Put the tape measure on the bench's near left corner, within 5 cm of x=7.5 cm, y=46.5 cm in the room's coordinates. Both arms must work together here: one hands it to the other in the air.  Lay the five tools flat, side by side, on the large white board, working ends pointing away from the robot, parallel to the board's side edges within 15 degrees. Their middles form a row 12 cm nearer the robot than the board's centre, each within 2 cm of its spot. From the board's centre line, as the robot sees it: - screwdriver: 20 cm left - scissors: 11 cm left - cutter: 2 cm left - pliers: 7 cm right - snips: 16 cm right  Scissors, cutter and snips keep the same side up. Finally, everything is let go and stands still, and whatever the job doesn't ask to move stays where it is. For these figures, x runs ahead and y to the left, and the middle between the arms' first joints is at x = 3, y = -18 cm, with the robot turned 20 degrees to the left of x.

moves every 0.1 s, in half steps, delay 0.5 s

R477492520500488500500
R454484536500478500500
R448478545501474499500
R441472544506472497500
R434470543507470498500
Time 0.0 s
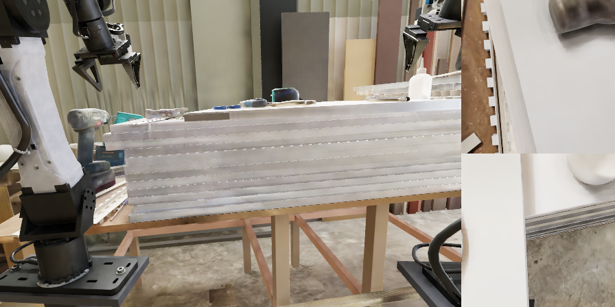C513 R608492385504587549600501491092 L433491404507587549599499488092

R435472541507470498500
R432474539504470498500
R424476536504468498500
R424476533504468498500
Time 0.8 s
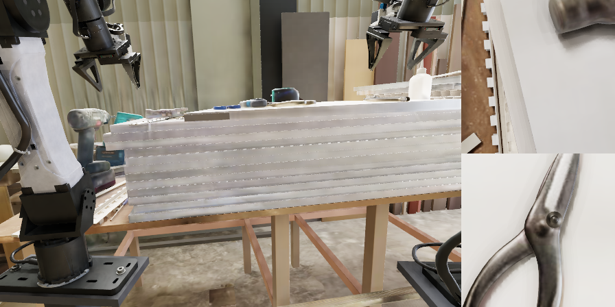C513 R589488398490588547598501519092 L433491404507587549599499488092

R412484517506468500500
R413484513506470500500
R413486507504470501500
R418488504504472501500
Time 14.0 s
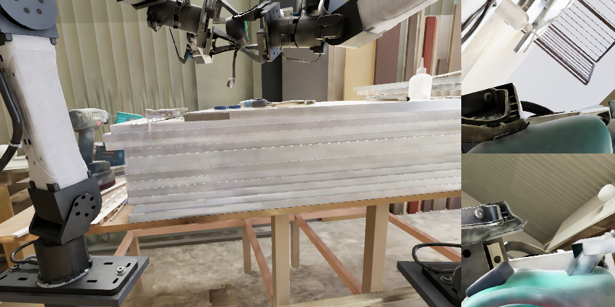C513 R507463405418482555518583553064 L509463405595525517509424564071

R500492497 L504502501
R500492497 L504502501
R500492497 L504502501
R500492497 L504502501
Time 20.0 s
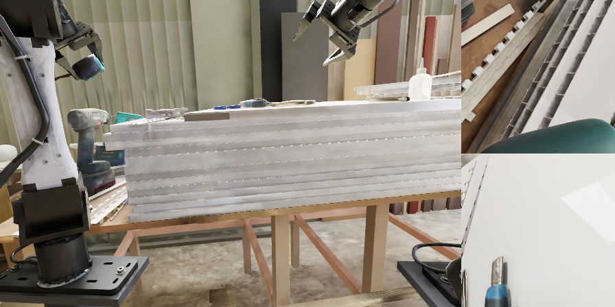C513 R552475411459548578580559506092 L409479411502577564567451556066

R543568515476510476500 L449540502491498516490
R546570509475510474500 L446548505491498516490
R551572509473512473500 L439558504491496516490
R543566512476510476500 L452546499492496512490
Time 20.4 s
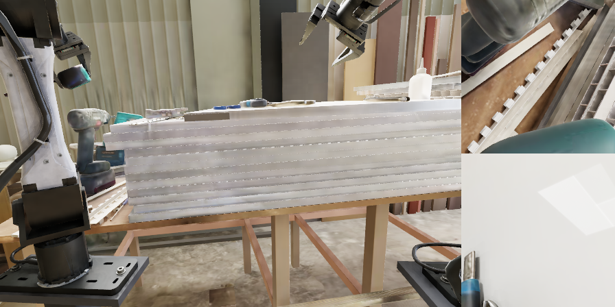C513 R557477410465554576585553501092 L400486411493579560570461559066

R543564509476510476500 L455548497489496512490
R547566505473508476500 L450550495491496513490
R552568499472510474500 L445562496489496515490
R544562505475508477500 L454550491489496512490
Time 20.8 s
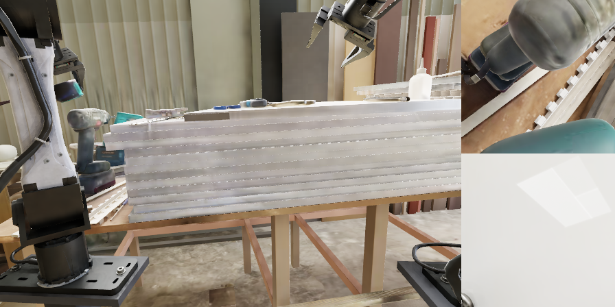C513 R560478408470560574588548497092 L394493413488581557572467562066

R543562504475508477500 L458550486489496512490
R547562499472508474500 L455552487491496513490
R551564495469508475500 L450564481488496513490
R543558501475506477500 L460548482489498512490
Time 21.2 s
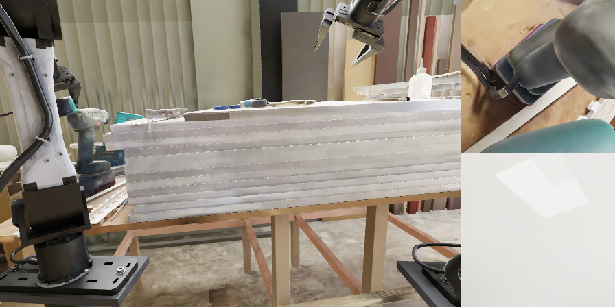C513 R566480406477566571591541492092 L386505414483584552571475565066

R544558499475506477500 L461550478488498510490
R548560492471506476500 L459552476489498512490
R552558488469506475500 L455566472488496513490
R544554496473506479500 L463552475488496510490
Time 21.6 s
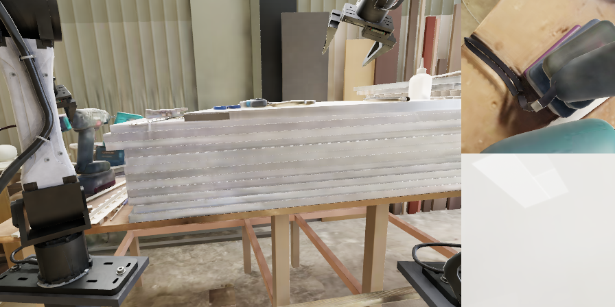C513 R569481403482572568593534488092 L382514413479586547571480568066

R544554494472506477495 L470554473488496510490
R546556488468506476495 L469556475491498510490
R550556483466504475500 L470568470489496509490
R553556483466504475500 L475578471488498508490
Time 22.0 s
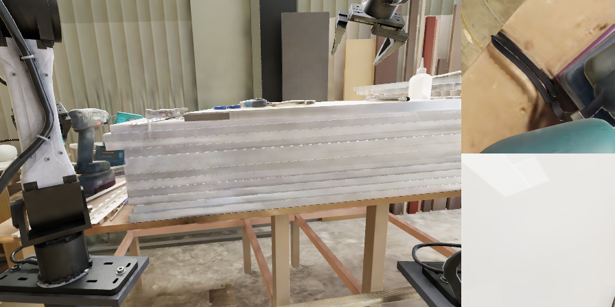C513 R574482400488577563595527486092 L377524411474587542571487570066

R550558483465504476500 L479574478490498508490
R547558486466504478500 L484564482493498505490
R539554495471502482500 L484540485496498504490
R531558504474502484500 L484530488
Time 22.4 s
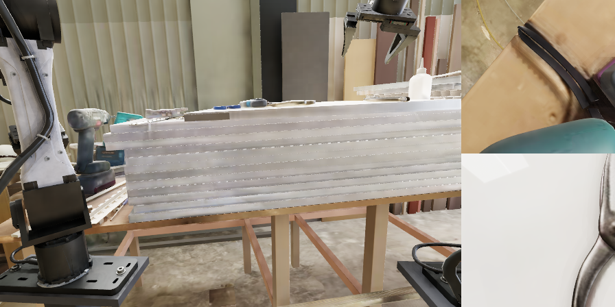C513 R579483395494582557597519483088 L373537407470588536569494572066

R526562507474502487500 L484526491
R524566509473502489500 L485528492
R524570509473504489500 L488526489
R522570509473504489500 L487520491
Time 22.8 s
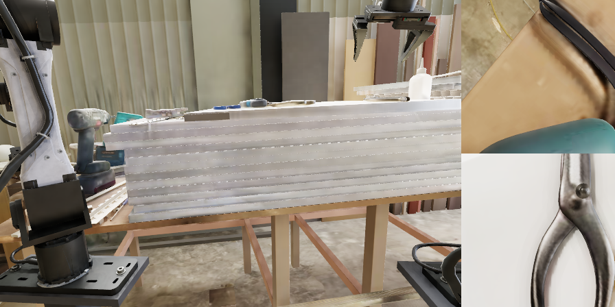C513 R583485392500586550598511481088 L372549406469589533569497572066

R520572508473504489500 L487514494
R520572508473504489500 L487512494
R520572508473504489500 L487514494
R520572508471504490500 L487514494
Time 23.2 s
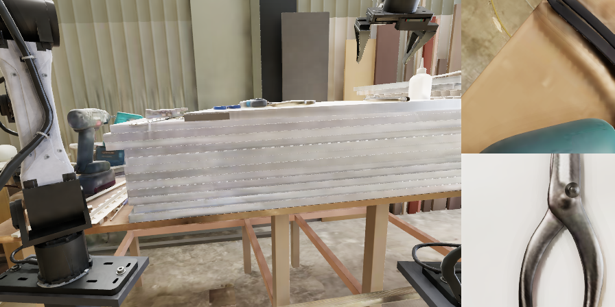C513 R584486392501587549598509482088 L372554405469589533569497572066

R520570508474502490500 L487510494
R519566506474502490500 L487504494
R520562505476504491500 L487498494
R520560505476504491500 L486496495
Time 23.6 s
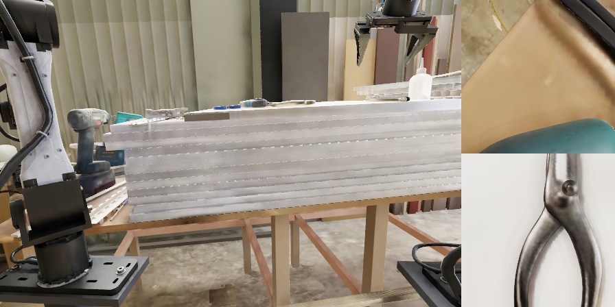C513 R585487392502588547598508481088 L372558405469589533569498572066

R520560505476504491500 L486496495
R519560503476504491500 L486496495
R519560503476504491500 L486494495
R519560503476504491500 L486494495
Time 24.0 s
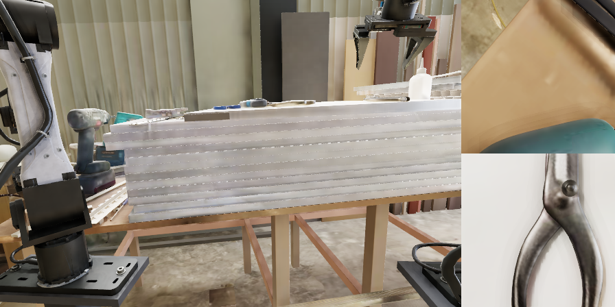C513 R585489393502589546598507482088 L372560405469589533569498572066

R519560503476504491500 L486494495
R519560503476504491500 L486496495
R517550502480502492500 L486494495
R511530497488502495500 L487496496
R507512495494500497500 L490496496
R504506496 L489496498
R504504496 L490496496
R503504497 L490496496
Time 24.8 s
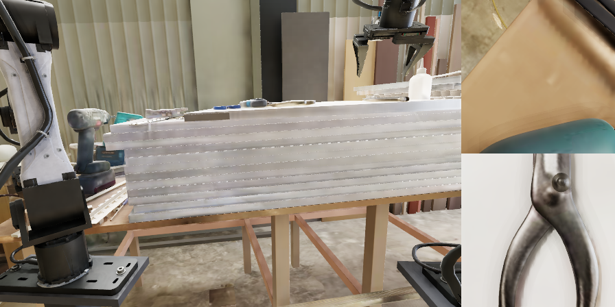C513 R586495394505592539598504480088 L372560405469589532569498572066

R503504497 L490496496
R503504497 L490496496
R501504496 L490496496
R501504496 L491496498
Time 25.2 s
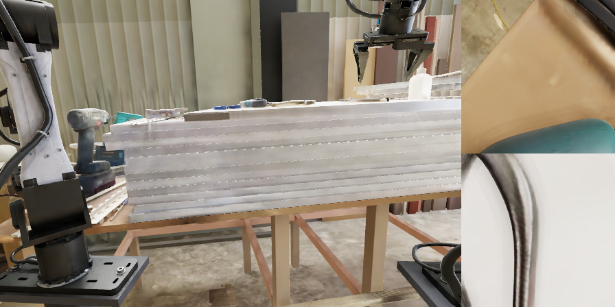C513 R587495394505592538598503480088 L372560405469589532569498572066

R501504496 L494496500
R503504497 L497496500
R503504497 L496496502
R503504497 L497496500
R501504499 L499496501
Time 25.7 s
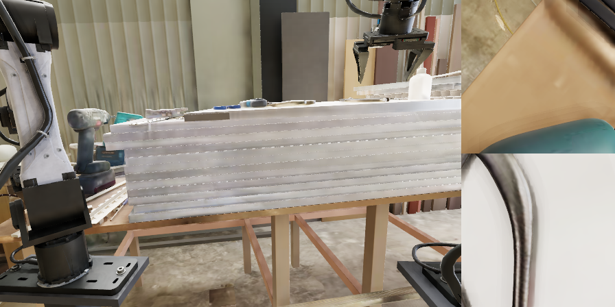C513 R587495394505592538598502480088 L371559404468589532569499573066

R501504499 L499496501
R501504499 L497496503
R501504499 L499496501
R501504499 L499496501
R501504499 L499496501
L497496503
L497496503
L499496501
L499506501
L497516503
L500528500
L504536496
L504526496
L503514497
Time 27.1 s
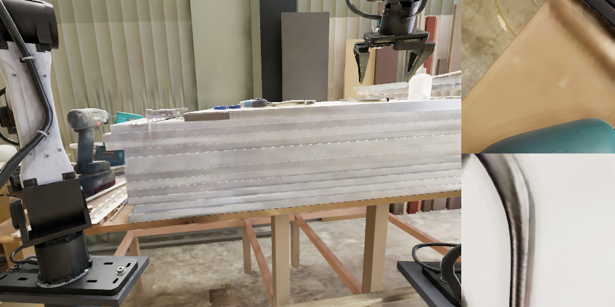C513 R587496393506593537598502480088 L370559404467589532569499573066

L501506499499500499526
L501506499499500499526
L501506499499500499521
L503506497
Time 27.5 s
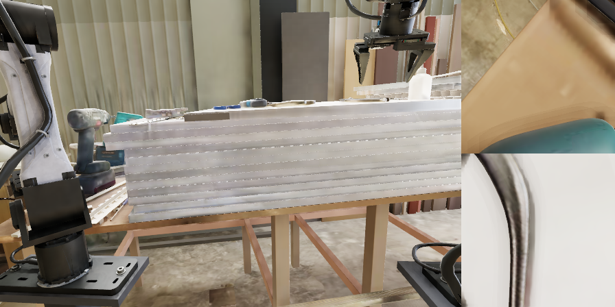C513 R587496393506593537598502480088 L370563405467588533569499572066

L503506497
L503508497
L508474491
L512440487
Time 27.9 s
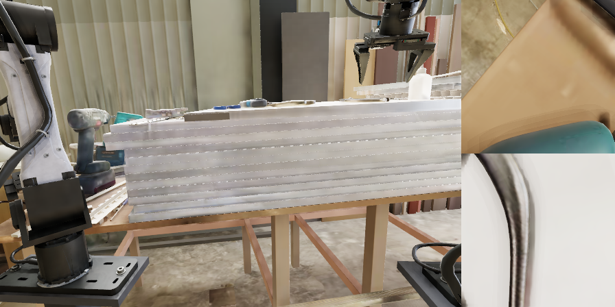C513 R587496393506593537598502480088 L370563405466588533569499573090

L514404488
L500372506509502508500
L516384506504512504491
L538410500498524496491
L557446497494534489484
